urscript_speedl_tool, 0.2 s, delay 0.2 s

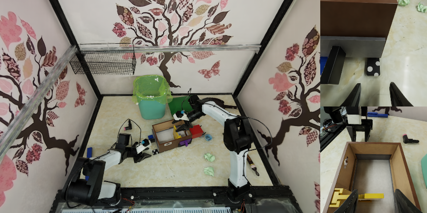R 86 747 471, -81 53 -26, -32 -3 95, 56. L -84 844 351, 76 60 25, 32 -1 -95, 44. Camera 889, -1 76 64, 100 1 0

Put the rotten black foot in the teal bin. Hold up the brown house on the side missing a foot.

speedl(in_tool([0.049, -0.095, 0.083, -0.02, -0.41, 0.03]), a=5) # right
rq_move(99) # right
speedl(in_tool([-0.001, 0.002, -0.001, -0.01, -0.01, -0.02]), a=5) # left
rq_move(132) # left
